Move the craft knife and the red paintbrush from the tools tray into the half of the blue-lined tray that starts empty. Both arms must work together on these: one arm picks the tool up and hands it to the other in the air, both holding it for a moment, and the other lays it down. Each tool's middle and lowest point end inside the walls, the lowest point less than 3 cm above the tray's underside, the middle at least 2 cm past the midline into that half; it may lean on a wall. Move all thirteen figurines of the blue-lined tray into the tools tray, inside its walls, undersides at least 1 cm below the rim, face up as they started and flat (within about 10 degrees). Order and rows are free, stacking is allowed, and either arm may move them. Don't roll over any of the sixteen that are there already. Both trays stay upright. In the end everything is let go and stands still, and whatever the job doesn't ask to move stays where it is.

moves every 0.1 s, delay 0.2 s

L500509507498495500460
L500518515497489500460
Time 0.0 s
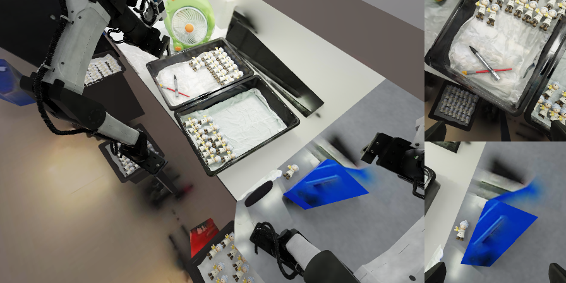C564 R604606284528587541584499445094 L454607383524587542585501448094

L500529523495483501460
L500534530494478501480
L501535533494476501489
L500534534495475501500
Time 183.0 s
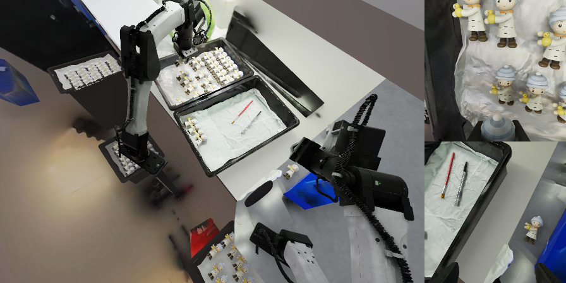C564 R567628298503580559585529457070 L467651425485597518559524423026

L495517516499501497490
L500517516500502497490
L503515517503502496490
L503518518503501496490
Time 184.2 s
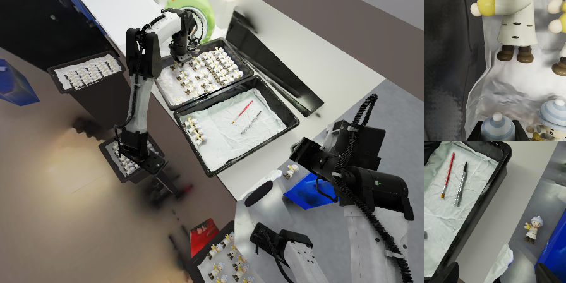C564 R567628298503580559585529457070 L459667435483597515559523423026

L509514504501501496490
L509510503501501496490
L508508503500501497490
L508506503500501497490
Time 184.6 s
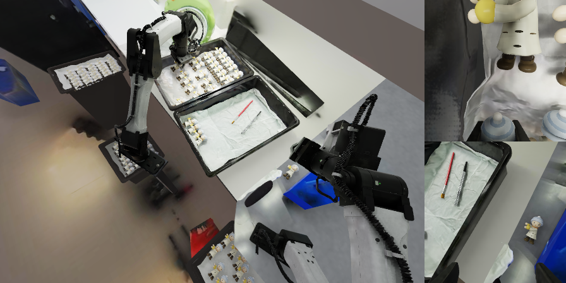C564 R567628298503580559585529457070 L459669436483597516559523423026

L508505503501501497490
L509504504501501496490
L508502503501501496490
L507502501500501497490
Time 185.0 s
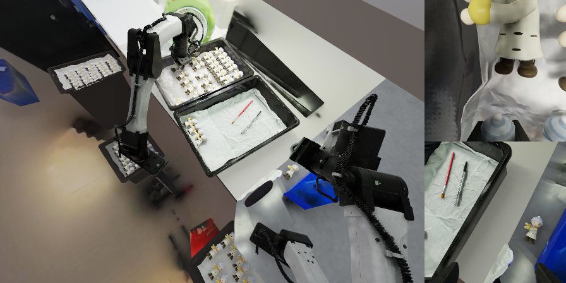C564 R567628298503580559585529457070 L459671436483597516559523423026

L505502500
L503502499
hold
hold
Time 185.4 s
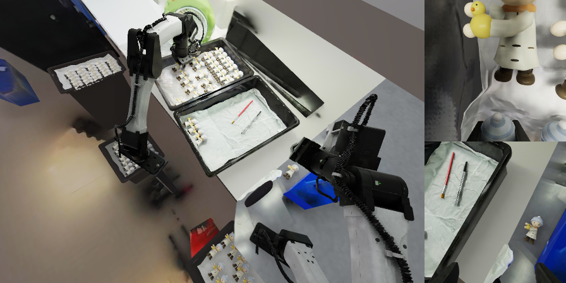C564 R567628298503580559585529457070 L461671436485598517559522423026

hold
hold
L500500499500500500514
L499500499500500500511
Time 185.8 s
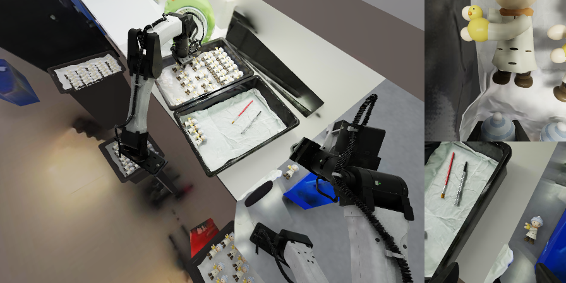C564 R567628298503580559585529457070 L461671437486598517559522422026

L499500500500500500508
hold
hold
hold
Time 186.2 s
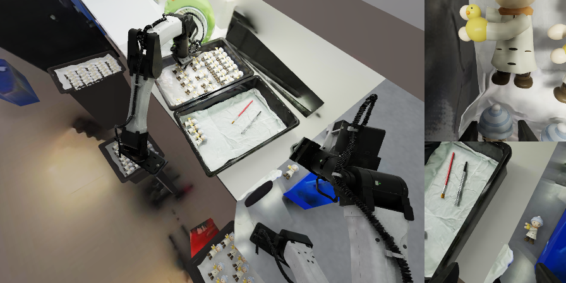C564 R567628298503580559585529457070 L461671436486598516559521422036

L501487498
L502476497
L502456493501503499506
L502440488501507499506
L504438475500510499500
L506435465500512498500
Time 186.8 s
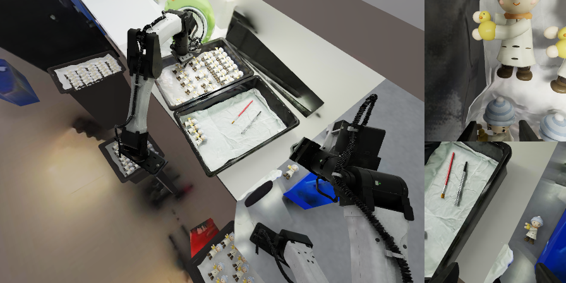C564 R567628298503580559585529457070 L461667437487598517559522422040

L512441456499514498500
L514455450497515498500
L515473447494516499500
L515484447492516500500
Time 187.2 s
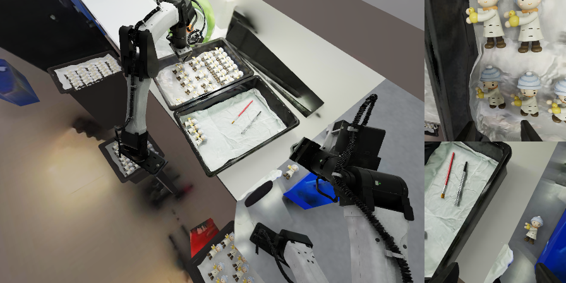C564 R567628298503580559585529457070 L463653429490598518550521416041

L515488448492515499500
L515487449494514499500
L515486450495513498500
L515485451496513498500
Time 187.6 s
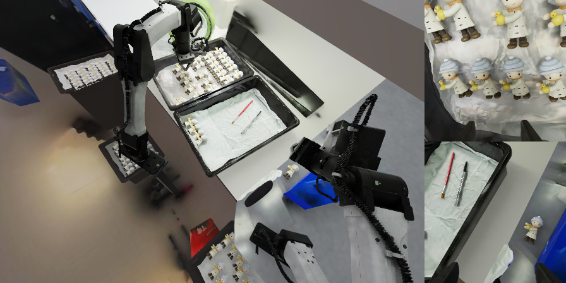C564 R567628298503580559585529457070 L469652414492599511536513408041

L516486453496514498500
L515488453495514498500
L515489453495513497500
L514489452495512497500
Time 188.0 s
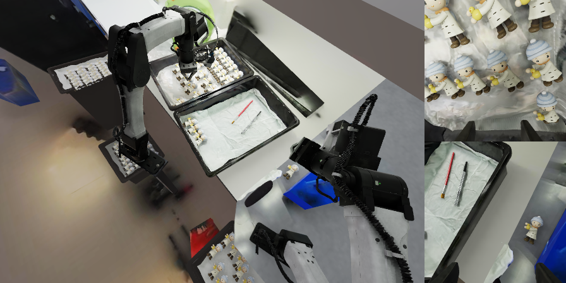C564 R567628298503580559585529457070 L474652399492600505522507403041

L513488452496511497500
L514488452497510497500
L513489451497509497500
L513491451497509497500
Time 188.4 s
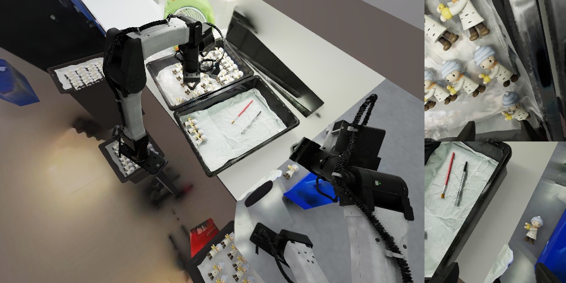C564 R567628298503580559585529457070 L479653385493600500509501400041

L512494453497508497500
L513496454498507497500
L513499456497507496500
L514501456497508496500
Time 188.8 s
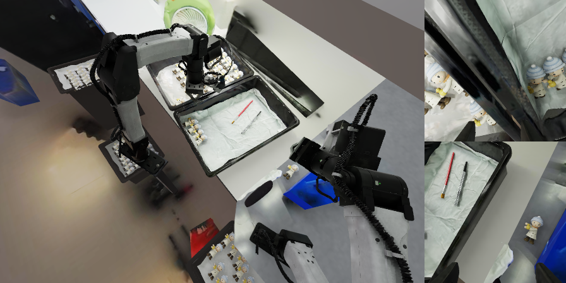C564 R567628298503580559585529457070 L483653370493600497495496400041

L514503457497507496500
L515504458497507496500
L515505458497507495500
L514504460497506495500
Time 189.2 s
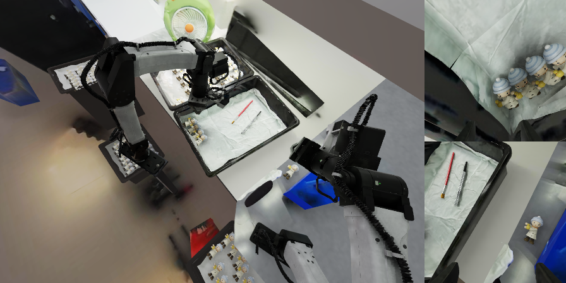C564 R567628298503580559585529457070 L487657356492599493483492402041

L511500472498503495500
L510498476498502495500
L509498478498501495500
L507499476498502496500
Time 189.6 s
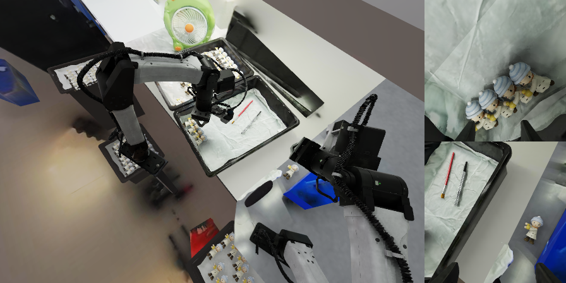C564 R567628298503580559585529457070 L491661345493599490473489404041

L507498478498502497500
L505495486499499497500
L503497490499498497500
L501499492499498497500
